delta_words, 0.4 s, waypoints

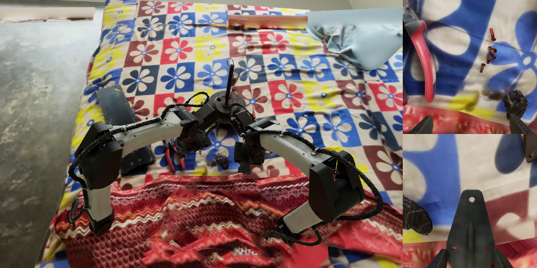R 185 791 384, 3 100 9, 99 -1 -15, 45. L -8 771 422, 10 98 18, 91 -16 39, 75. Camera 864, 2 84 54, 100 -2 0

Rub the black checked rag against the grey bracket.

R right 22 up 38 away 11 tipaway 4 ccw 1 tipleft 19 close 45 L right 48 up 1 near 2 tipaway 0 close 1
